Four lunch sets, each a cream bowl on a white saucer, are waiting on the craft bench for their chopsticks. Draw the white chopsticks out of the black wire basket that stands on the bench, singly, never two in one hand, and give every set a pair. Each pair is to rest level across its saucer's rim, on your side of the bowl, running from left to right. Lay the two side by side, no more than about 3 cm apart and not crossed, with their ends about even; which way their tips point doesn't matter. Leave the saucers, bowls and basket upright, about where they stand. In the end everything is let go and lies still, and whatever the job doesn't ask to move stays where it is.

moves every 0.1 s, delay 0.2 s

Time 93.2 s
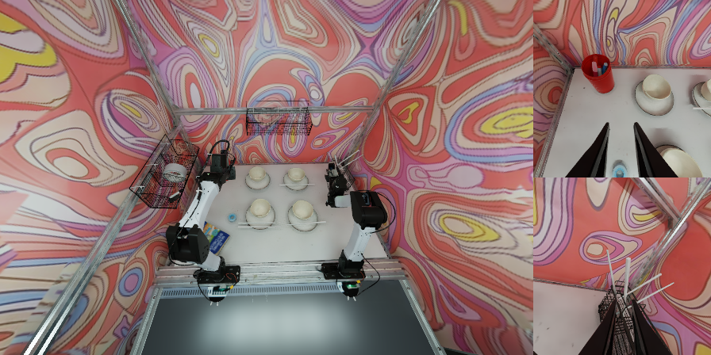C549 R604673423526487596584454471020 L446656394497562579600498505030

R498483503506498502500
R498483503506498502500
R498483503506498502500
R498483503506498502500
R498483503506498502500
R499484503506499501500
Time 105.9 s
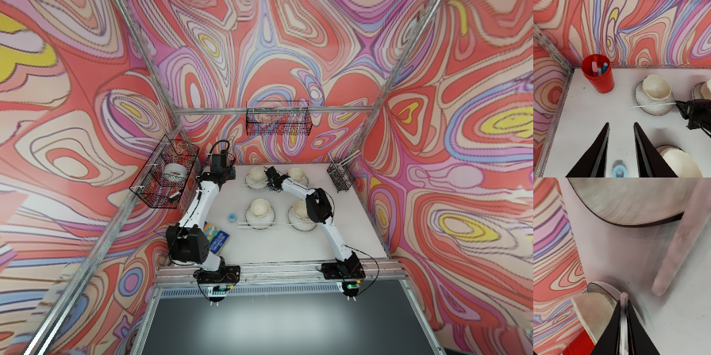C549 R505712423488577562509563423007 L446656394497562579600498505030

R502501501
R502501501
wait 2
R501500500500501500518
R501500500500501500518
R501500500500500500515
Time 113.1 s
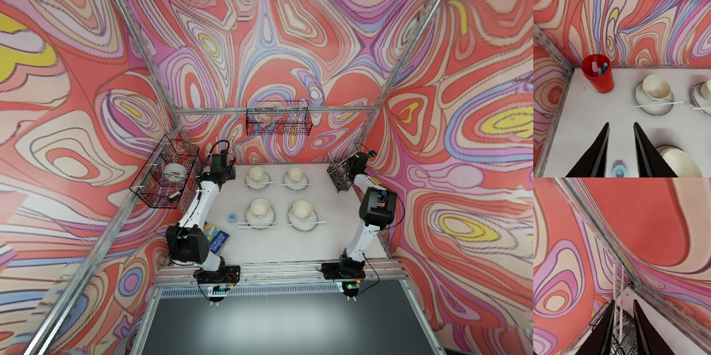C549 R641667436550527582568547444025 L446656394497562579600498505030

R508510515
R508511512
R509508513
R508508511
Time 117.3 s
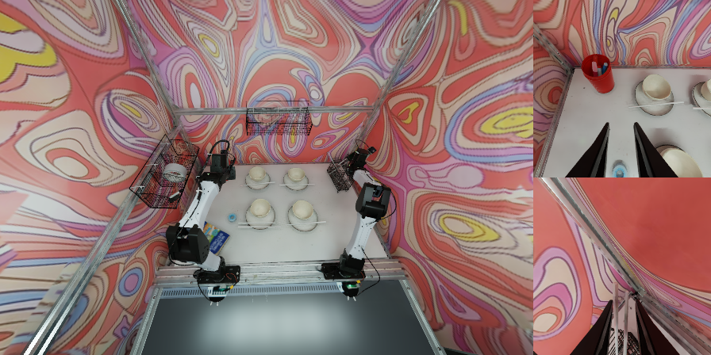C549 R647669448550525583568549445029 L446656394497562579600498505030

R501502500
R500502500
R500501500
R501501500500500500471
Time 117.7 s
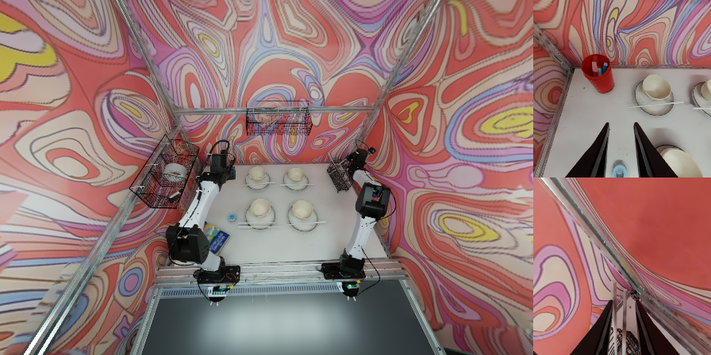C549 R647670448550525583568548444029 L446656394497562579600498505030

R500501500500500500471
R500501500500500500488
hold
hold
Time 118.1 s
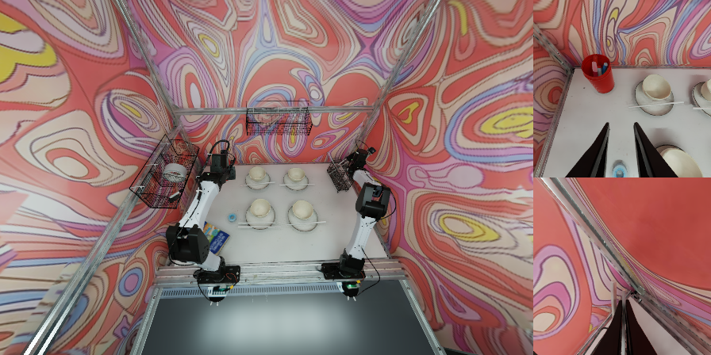C549 R647670448550525583568548444004 L446656394497562579600498505030

hold
R501490500501500499498
R501479500502500498498
R500462499503501495498
R499446497503502492498
R499434492503505489498
R499425485503507488498
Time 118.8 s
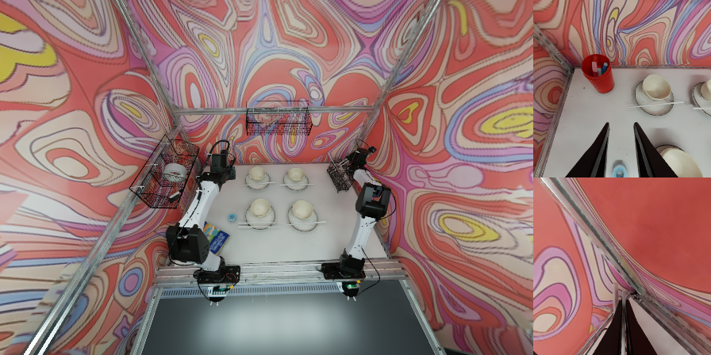C549 R647667448550525583568548444004 L446656394497562579600498505030

R500420478504510490498
R499414473505511492498
R501414467506512496498
R504419461506513499498
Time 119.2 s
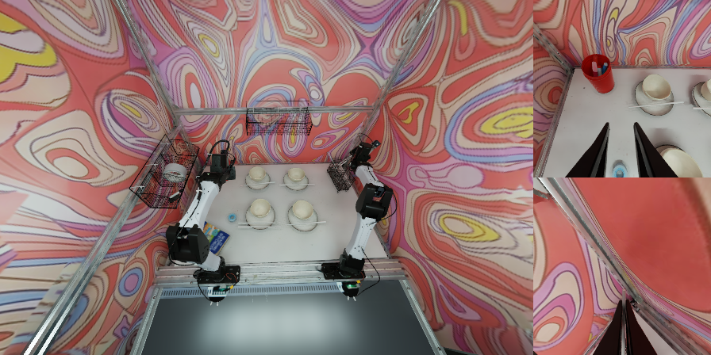C549 R649653446558520579567543440004 L446656394497562579600498505030

R500431453505514505498
R495442448504514510498
R479463442499513516498
R464481439495511520498
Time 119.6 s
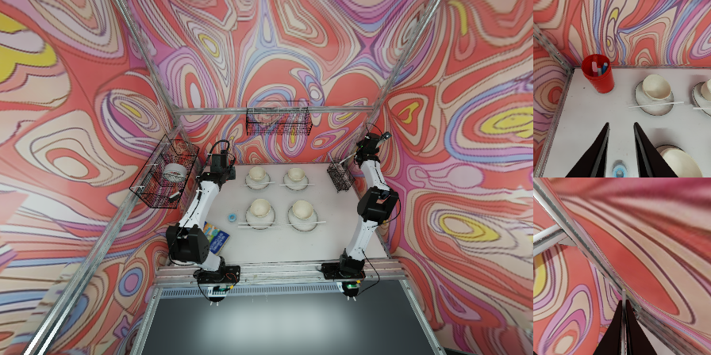C549 R651635436567519572559546434004 L446656394497562579600498505030

R451501434489509521498
R447515430484509521498
R448526425480509519498
R450534422477509517498
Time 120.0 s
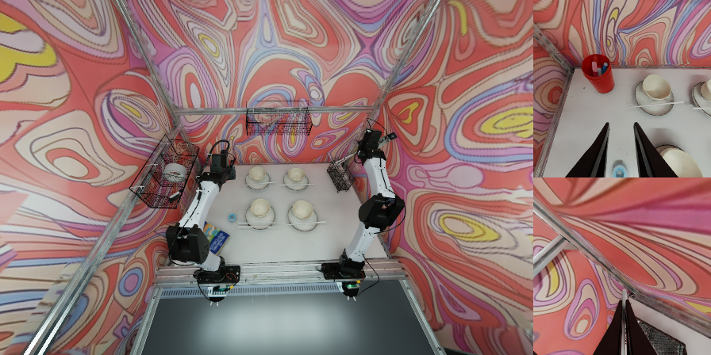C549 R638631421566537566544552427004 L446656394497562579600498505030

R451539421477507515498
R450538421479506514498
R450537423483504514498
R450536427486504514498
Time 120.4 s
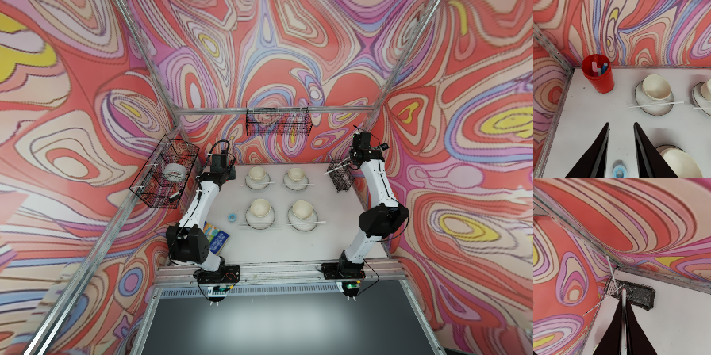C549 R624641405560558555535543417004 L446656394497562579600498505030

R451538431489503516498
R451541435491503517498
R452544437492503519498
R453546439493503519498
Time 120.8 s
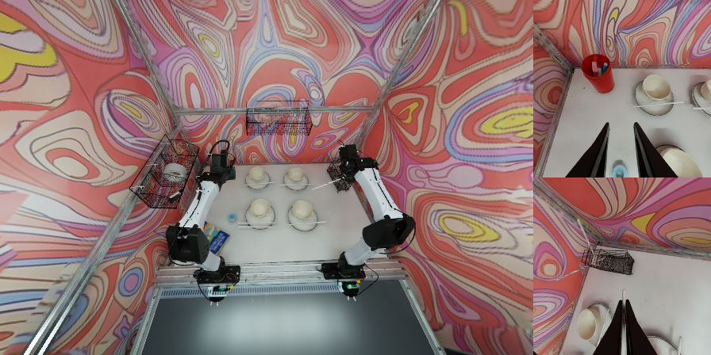C549 R607654385551574545529534411004 L446656394497562579600498505030

R457547440493503520498
R460548441493504520498
R465547444493505518498
R467546447493505517498
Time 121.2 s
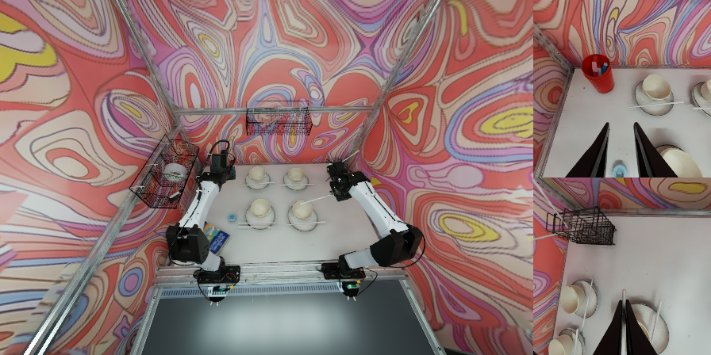C549 R591673365534587535522529407004 L446656394497562579600498505030

R472543453494505516498
R476541457494506515498
R481537462495505513498
R483536466495505511498
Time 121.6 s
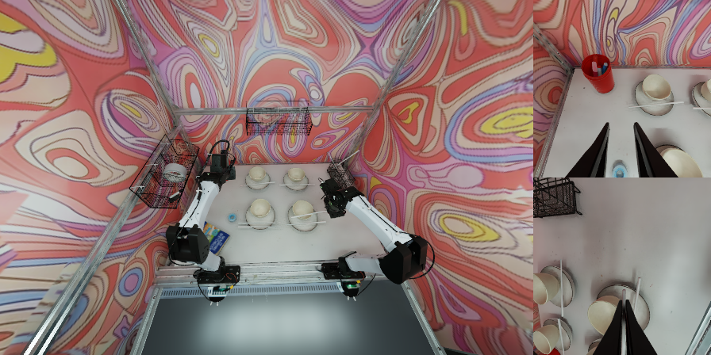C549 R582688350521594526514523404004 L446656394497562579600498505030

R487533471495504509498
R489531475496503507498
R493527482497502505498
R495524487499502504498
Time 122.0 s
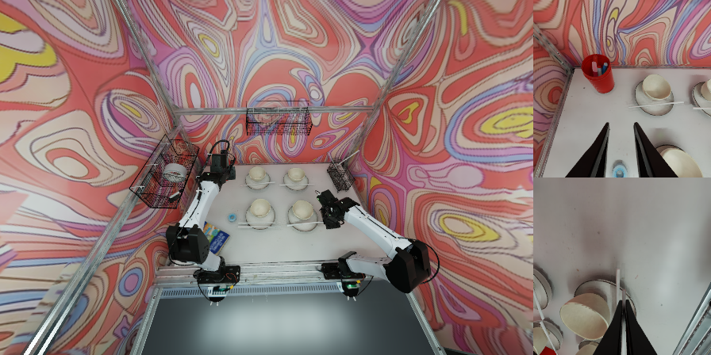C549 R578699342514597520509519402004 L446656394497562579600498505030

R498514492
R499507495
R500501496
R501501494
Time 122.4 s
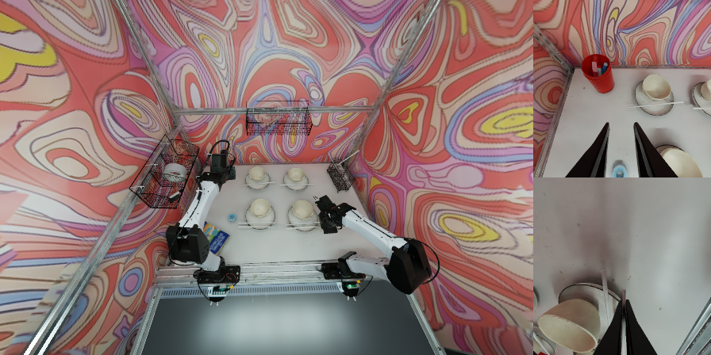C549 R576706339510598518506517402004 L446656394497562579600498505030

R502501492
R503501491
R503501491
R503501491
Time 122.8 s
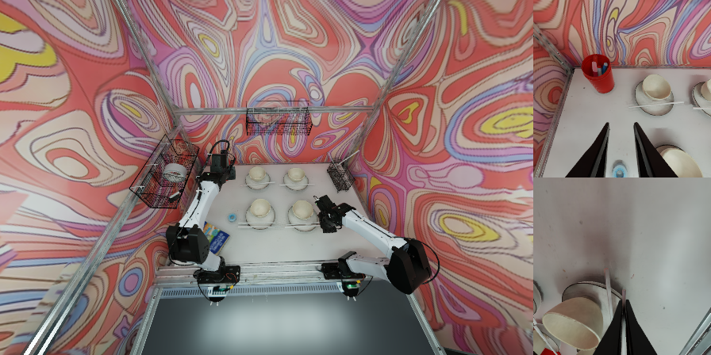C549 R576706340509598519505519402004 L446656394497562579600498505030

R503501491
R503501491
R503501491
R504501491
R504501492
R504501494
R503501496
R503501496
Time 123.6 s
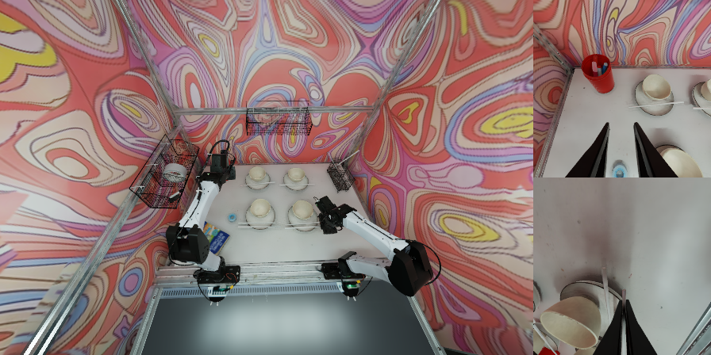C549 R576706339508598520506519402004 L446656394497562579600498505030

R503501496
R503501496
R503501496
R503501496
R503501497
R502500498
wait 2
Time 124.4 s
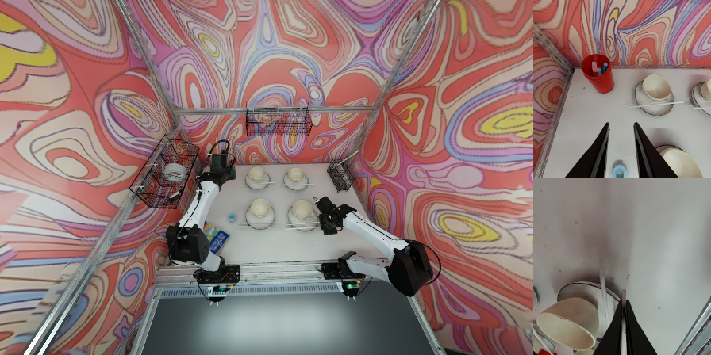C549 R576706338509598518506518402004 L446656394497562579600498505030

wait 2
R501506505500500499498
R502511509500500498498
R502512510
R501513512501500498498
R501511514502499498498
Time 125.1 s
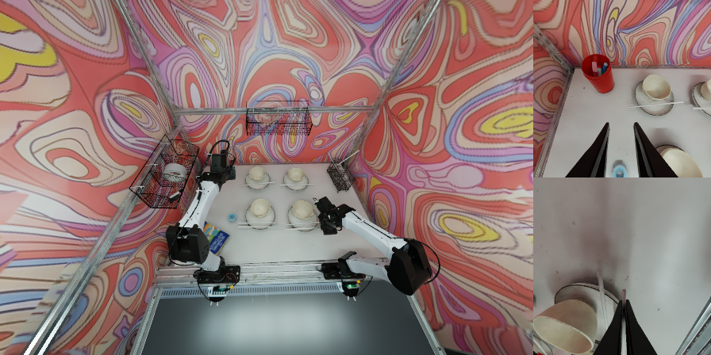C549 R576708338510598517506516402004 L446656394497562579600498505030

R501510514
R501510513
R501507511
R502508511501499498498
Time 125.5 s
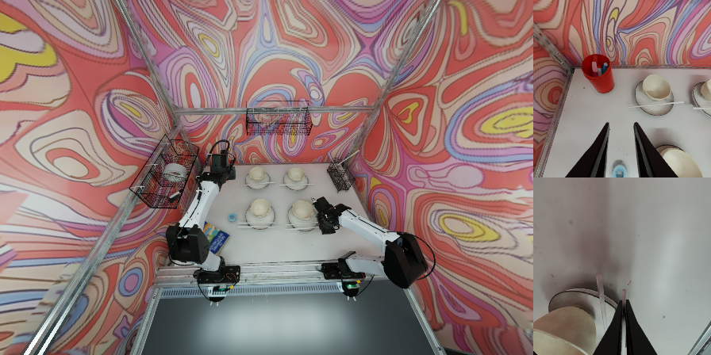C549 R576711340512598516507516401004 L446656394497562579600498505030

R502508511
R502508511
R502505510
R501503508
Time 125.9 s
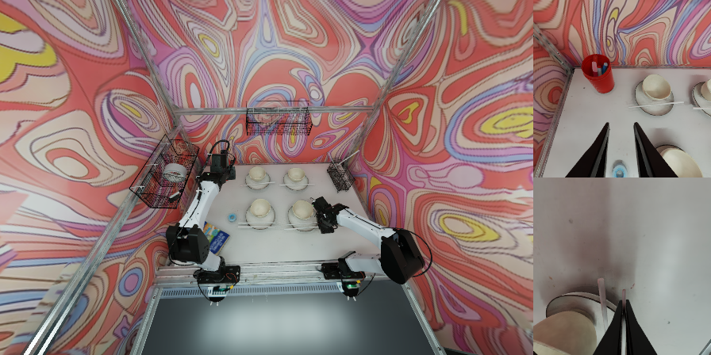C549 R576713342513598516507515401004 L446656394497562579600498505030

R501502506
R501502505
R502502505
R502502505
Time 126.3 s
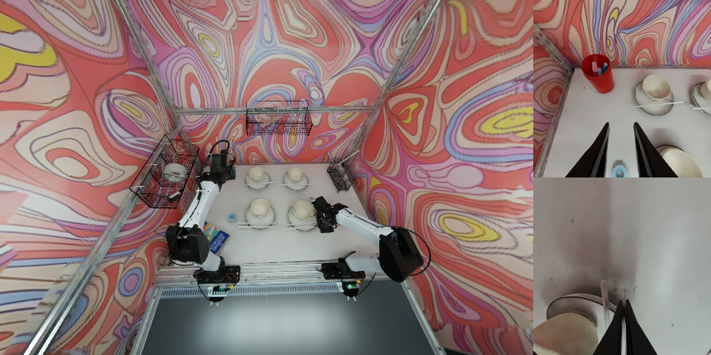C549 R576713343513598517507516402004 L446656394497562579600498505030

R502502505
R502502505
R502502505
R501502504
R500501503
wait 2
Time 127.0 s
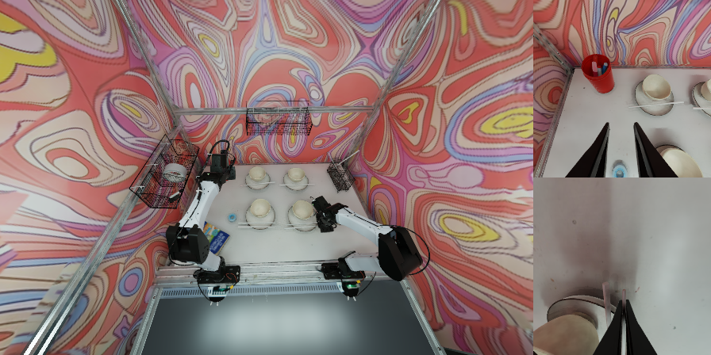C549 R576714344513598517508516402004 L446656394497562579600498505030

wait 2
R500500500500500500518
R500500500500500500518
R500500500500500500513
hold
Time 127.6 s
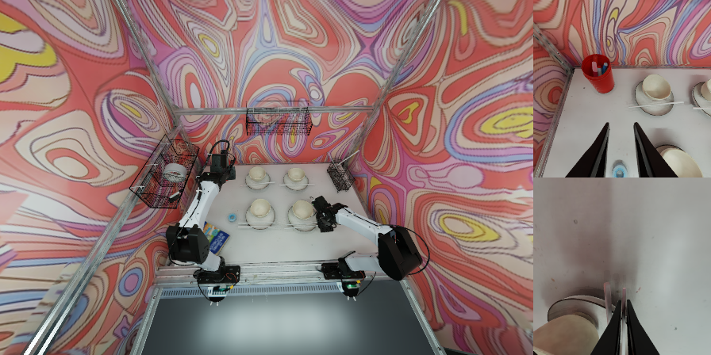C549 R576714344513598517508516402013 L446656394497562579600498505030

hold
hold
R500498499
R500495499
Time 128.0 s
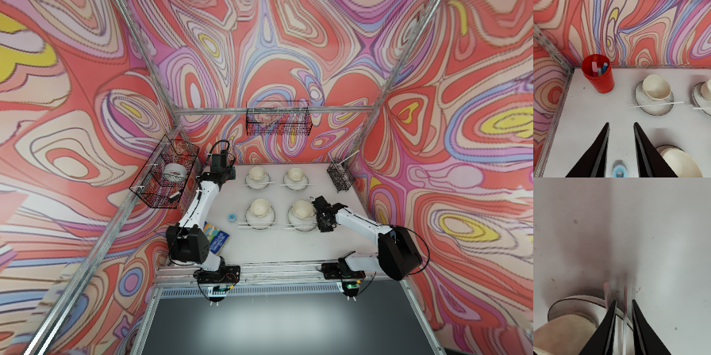C549 R576714344513598517508516402020 L446656394497562579600498505030

R500488498
R500480496
R501466500502498498500
R503455504504497496500
R506454511506493491500
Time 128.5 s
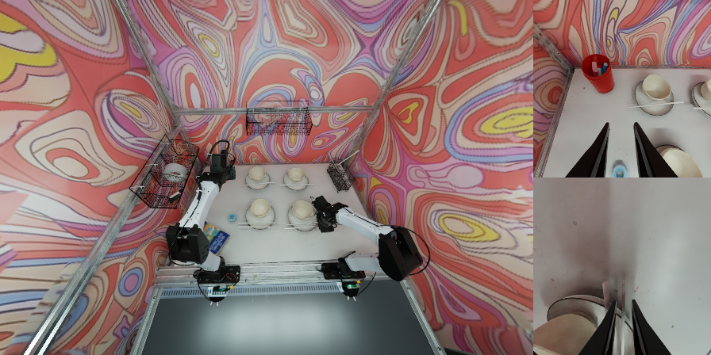C549 R577712343514598517508516402020 L446656394497562579600498505030

R510458514507488487500
R513466520508485482500
R515470526510483480500
R514474534512482478500
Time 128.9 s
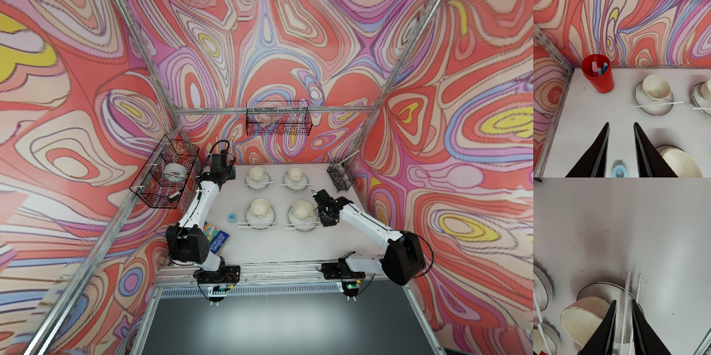C549 R578700348519595525515522404020 L446656394497562579600498505030

R513478540513481477500
R512481548514481477500
R512481552515482477500
R512483555516483476500
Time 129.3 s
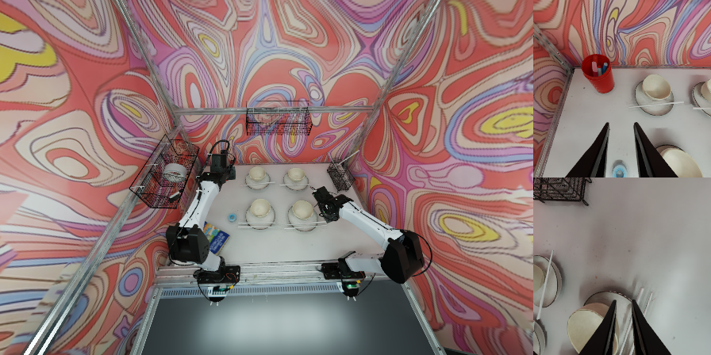C549 R582694357534586539540525412020 L446656394497562579600498505030

R513485556516484475500
R513487555515485474500
R513487555515486474500
R510484555515487474500
